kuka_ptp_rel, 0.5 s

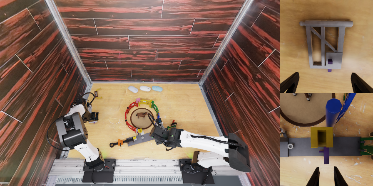R joints 67 77 47 -43 21 49, 160 -83 101, 44 11 -89, 25 -97 1, 27. L joints 24 99 60 -43 2 14, 297 431 46, 14 2 -99, 16 -99 0, 87. Camera -114 51 911, 62 0 -78, 0 -100 0

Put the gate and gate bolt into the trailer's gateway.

L: PTP_REL {A1 0.00, A2 1.70, A3 -1.14, A4 2.86, A5 0.00, A6 0.00}
L: GRIP(87.4)
